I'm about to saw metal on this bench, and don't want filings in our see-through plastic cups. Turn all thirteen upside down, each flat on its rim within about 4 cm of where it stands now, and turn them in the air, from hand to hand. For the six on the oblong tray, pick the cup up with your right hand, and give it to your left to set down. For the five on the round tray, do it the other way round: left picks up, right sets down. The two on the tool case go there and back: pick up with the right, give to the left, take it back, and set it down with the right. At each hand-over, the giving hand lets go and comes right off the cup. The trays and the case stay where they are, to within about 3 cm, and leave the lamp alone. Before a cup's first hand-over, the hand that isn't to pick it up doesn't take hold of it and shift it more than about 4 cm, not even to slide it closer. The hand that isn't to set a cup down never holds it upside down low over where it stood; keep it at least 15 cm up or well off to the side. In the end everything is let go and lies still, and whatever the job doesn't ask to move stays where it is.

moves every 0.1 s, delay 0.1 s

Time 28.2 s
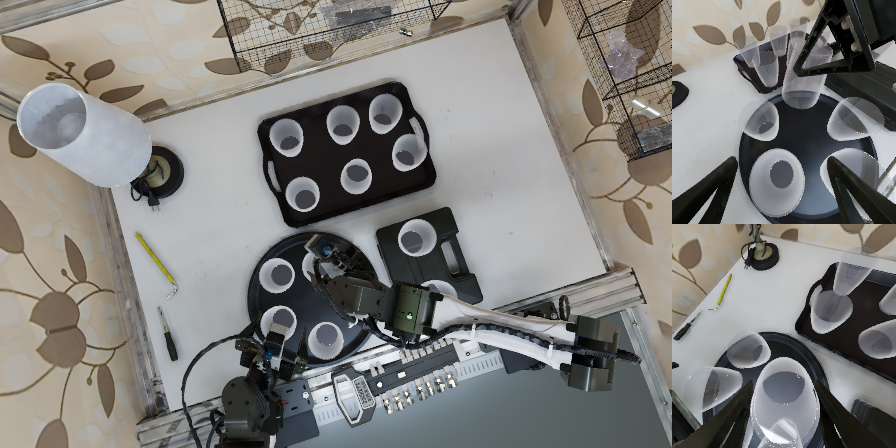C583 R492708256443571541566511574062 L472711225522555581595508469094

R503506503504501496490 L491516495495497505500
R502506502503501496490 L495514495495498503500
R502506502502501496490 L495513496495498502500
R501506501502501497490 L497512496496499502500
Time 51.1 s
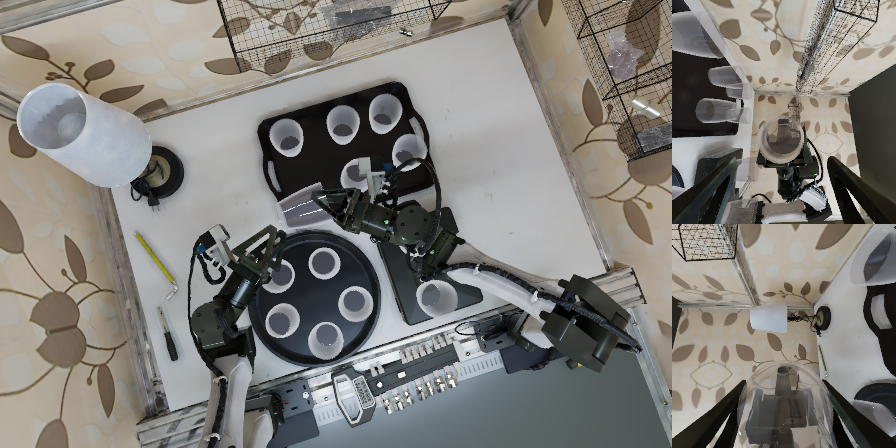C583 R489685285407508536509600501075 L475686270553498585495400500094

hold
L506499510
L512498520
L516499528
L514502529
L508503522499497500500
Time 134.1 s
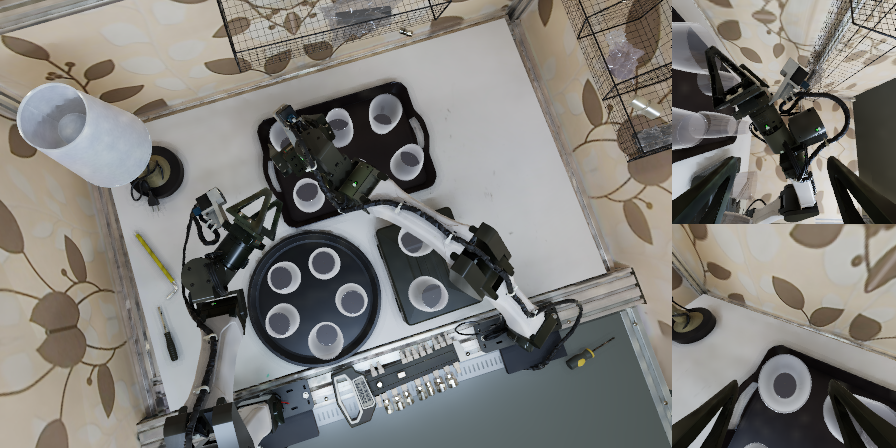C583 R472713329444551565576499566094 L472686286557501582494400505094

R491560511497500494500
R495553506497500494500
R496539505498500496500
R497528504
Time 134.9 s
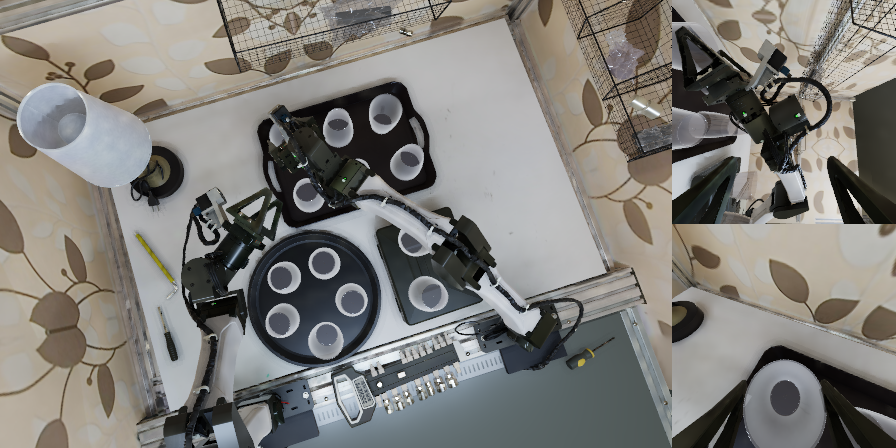C583 R469724332445553564575499566076 L472686286557501582494400505094

R500528502498500497460
R500528502498500497460
R501517501499500497490
R503507500498500496490
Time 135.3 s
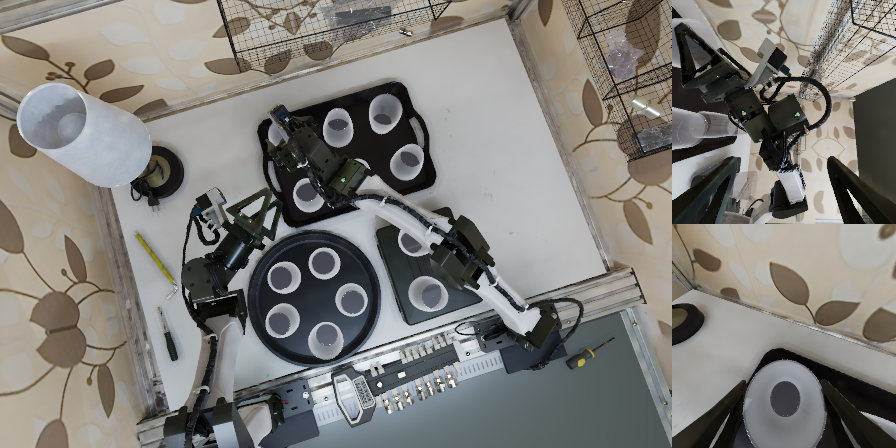C583 R468724333444551565576499565076 L472686286557501582494400505094

R504496498498500497490
R504486498499500498490
R505470498501500500490
R504455499503500503490
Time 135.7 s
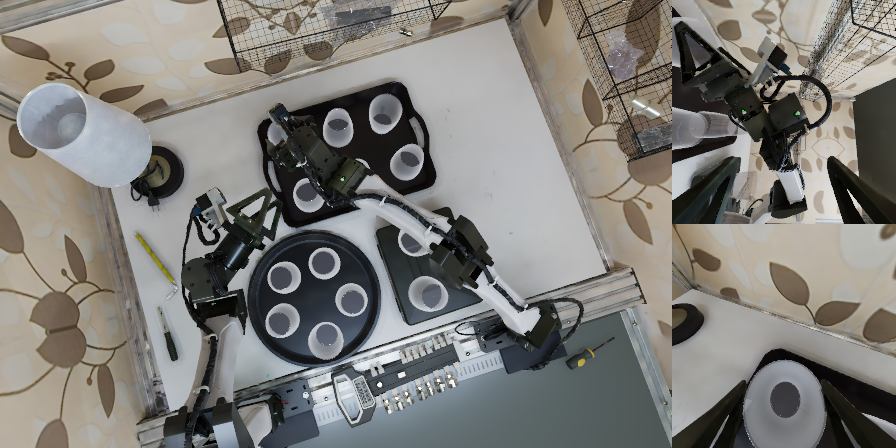C583 R468724333445552565575499566076 L472686286557501582494400505094

R507445494501501510490
R510436489498503516490
R513428483494505525490
R511422482492507534490
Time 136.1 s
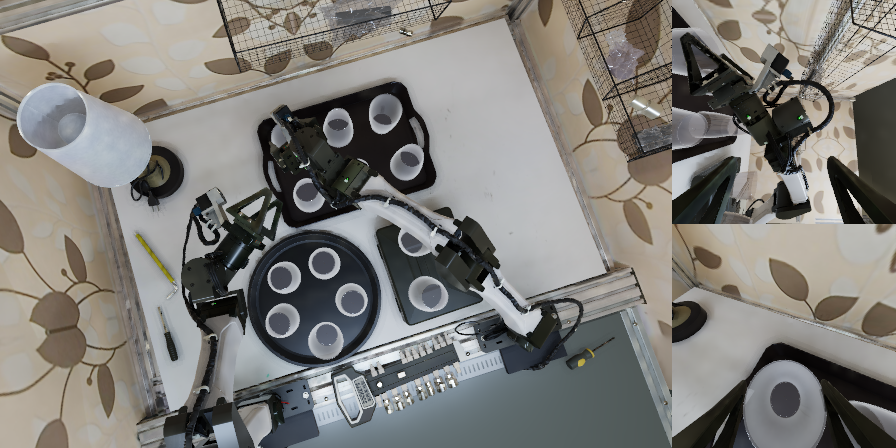C583 R471720329444554563577505564076 L472686286557501582494400505094

R511423480488509540490
R510427479484510544490
R511431478481510547490
R513433476479510548490
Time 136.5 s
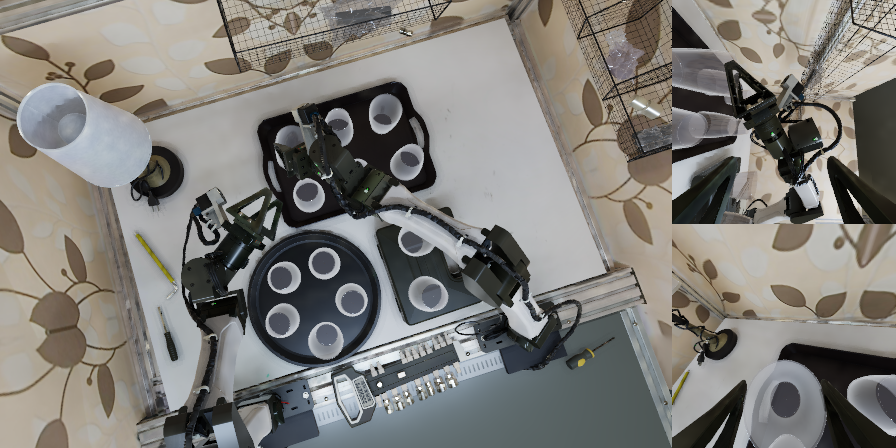C583 R476709322435545561576539552076 L472686286557501582494400505094

R514434475478511549490
R515433474477511550490
R516436473477510549490
R517439472478510548490
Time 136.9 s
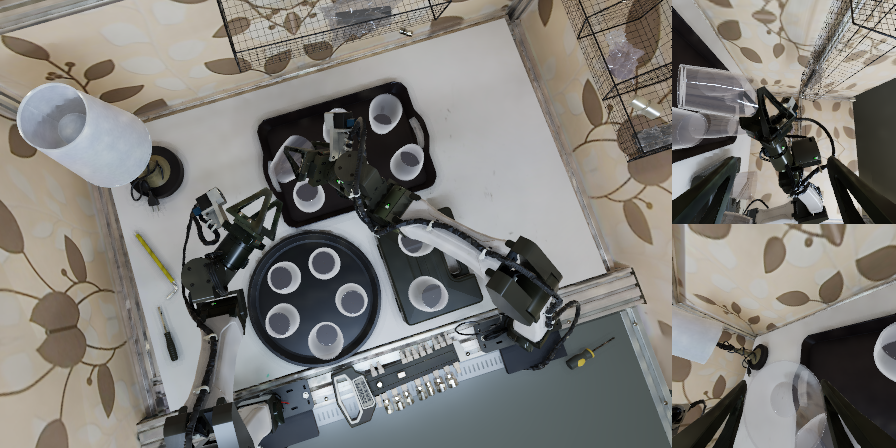C583 R482702315428534560559576527076 L472686286557501582494400505094

R516444471479509545490
R514448469480508543490
R511452470484506538490
R510456473487506534490
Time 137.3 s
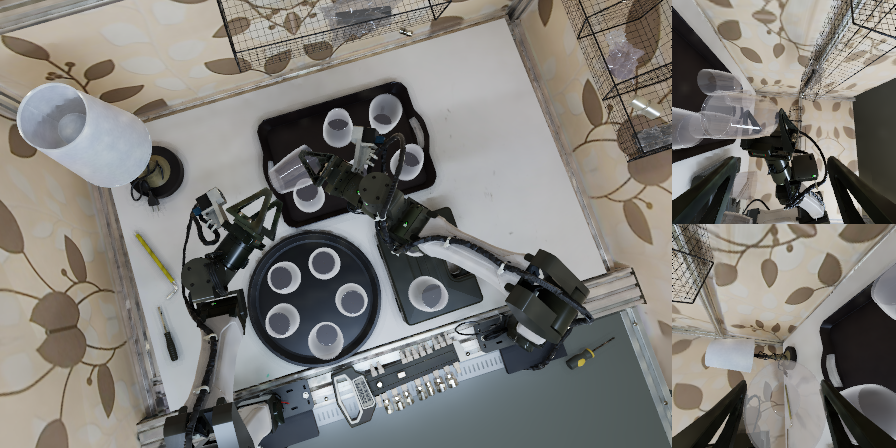C583 R486697306424524561532595503076 L472686286557501582494400505094

R507459482493504526490
R505462489497503519490
R503464493500502513490
R503466493502501510490
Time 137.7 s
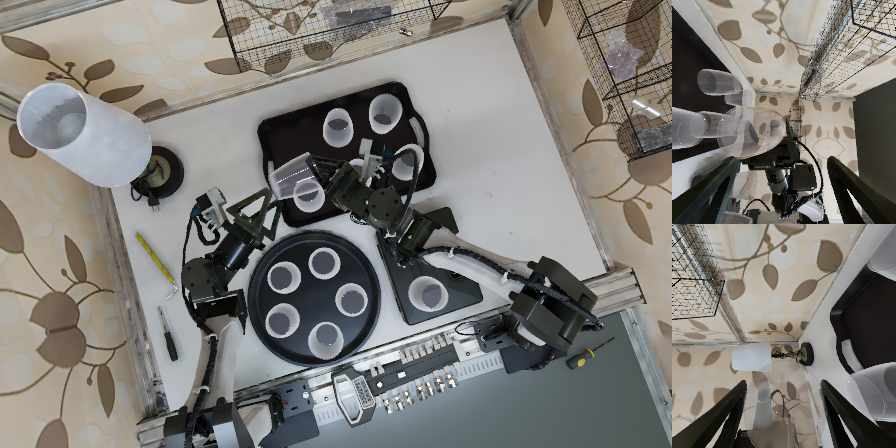C583 R487694304423517562517598493076 L472686286557501582494400505094

R503469492503501508490
R503469492503500508490
R502473493503500507490
R502483497502500504490
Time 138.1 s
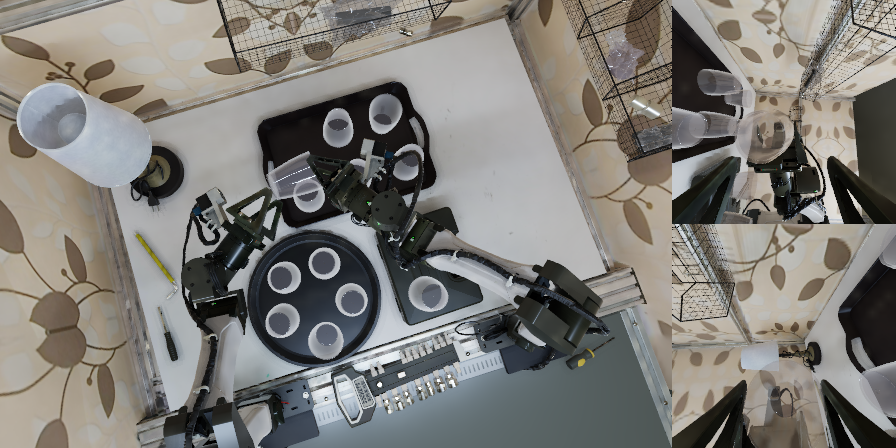C583 R488687302423511562510599495076 L472686286557501582494400505094

R501497499
R500506500
R500508500
R500506500
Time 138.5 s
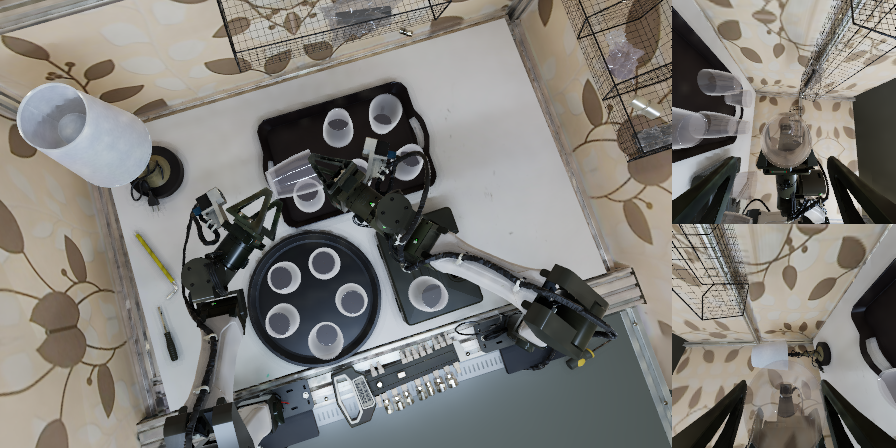C583 R488684302423509563508600496076 L472686286557501582494400505094

R499506500
R499506500
R499505500
R499505500
R499505500
R499504500
R499503500
